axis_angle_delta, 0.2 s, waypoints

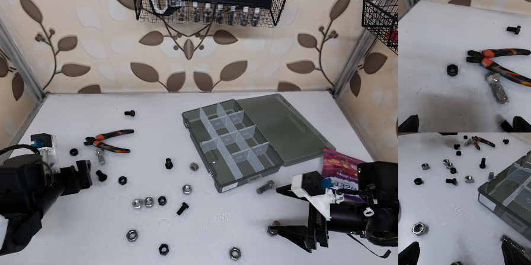R 221 -191 98, 34 84 -42, 92 -38 -1, 86. L 363 313 62, 85 11 -52, 15 -99 5, 94. Camera 10 -13 571, 68 -2 -74, -3 -100 0

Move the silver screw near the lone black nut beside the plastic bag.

right position: 2.9 -1.2 -0.7; rotation: -0.58 0.33 -0.74 17.5; gripper: 8.6
left position: 0.0 0.0 0.0
